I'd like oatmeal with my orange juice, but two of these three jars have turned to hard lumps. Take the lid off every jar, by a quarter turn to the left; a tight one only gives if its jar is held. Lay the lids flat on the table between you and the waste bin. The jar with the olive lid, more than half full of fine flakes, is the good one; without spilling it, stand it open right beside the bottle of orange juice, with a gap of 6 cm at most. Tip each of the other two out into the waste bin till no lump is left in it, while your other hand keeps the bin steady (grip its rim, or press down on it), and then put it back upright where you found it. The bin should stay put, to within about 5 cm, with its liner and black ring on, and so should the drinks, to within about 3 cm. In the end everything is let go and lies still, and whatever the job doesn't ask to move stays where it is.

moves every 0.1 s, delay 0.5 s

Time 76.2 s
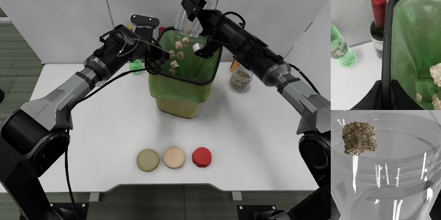C559 R522581385448505585427446459083 L492615373518575564596500472009

hold
hold
hold
hold
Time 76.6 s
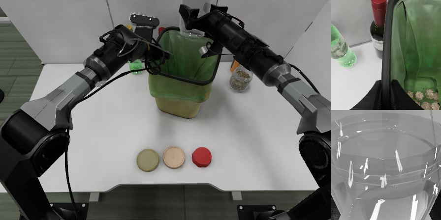C559 R522581385448505585416477450083 L492615373518575564596500472009

hold
hold
R499502500
R499502500
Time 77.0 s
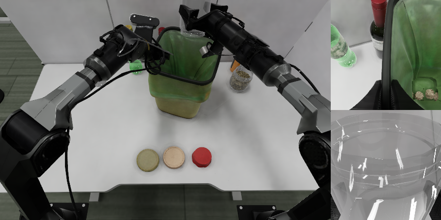C559 R522581385448504585416478450083 L492615373518575564596500472009

R500502500
R499502500495499506490 L500500500501500499540
R497503499491498512490 L500500500501500499540
R497502499485498522490 L499501499500500500540
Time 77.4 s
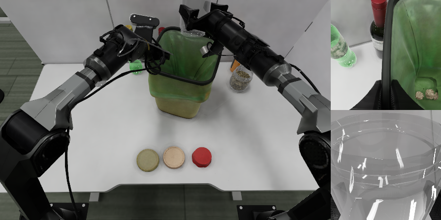C559 R522581385447504585417479449083 L492615373518575564596500472009

R497502499482499528490 L498506498498500501540
R498502500479500532490 L498508497497500501540
R498502500477500534490 L498508497498500501529
R498503500476499535490 L495491492501500501513
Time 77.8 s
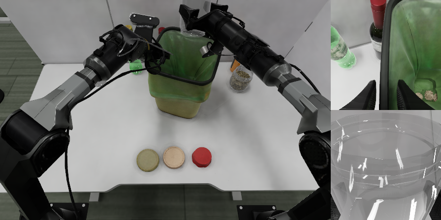C559 R522581385447504585418473450083 L493613373520573565596499472041

R498503500476499535490 L492473487504500500500
R498503500476500535490 L477456478506499498500
R498503500476500535490 L463449470507498498500
R492504496476499535490 L449459464504498499500
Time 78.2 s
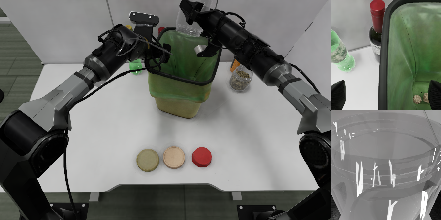C559 R522580385445504584432439459083 L493614373520573565596500472096

R486505493475498535490 L439471462502497501500
R468510481474495532490 L437485457
R451512470473493530490 L439492452499498501500
R439515460474491526490 L444498447499498500500
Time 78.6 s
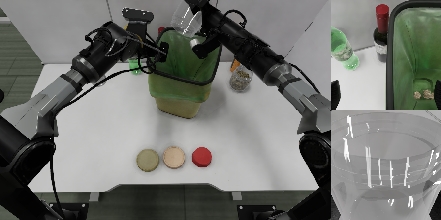C559 R522580385444503583458413475083 L489605368521571568596499472099

R435513454475490524490 L447501444500498500500
R437515452476490521490 L453508440501498500500
R439517453476490519490 L457513439501498500500
R441525454475491516490 L464518442501498500500
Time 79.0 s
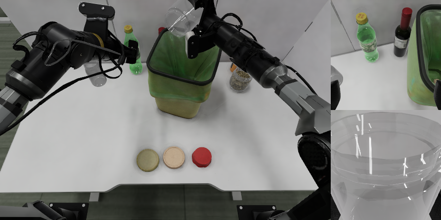C559 R514583381440505580497400503083 L465594352518568571597500476099

R443531456475491514490 L470521446502498500500
R445545459473491512490 L479520457
R448556462472491510490 L486518466502499500500
R454566466471492509490 L493511482
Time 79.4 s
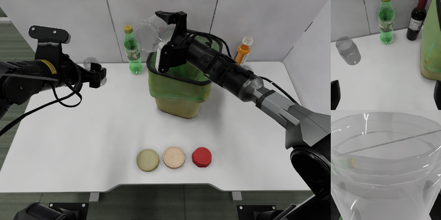C559 R491589366430509571518406530083 L447595332516568572598499479099

R458568468472493509490 L498505493
R463570472472495510490
R466571475471497511490
R471573481470500513490 L501499502
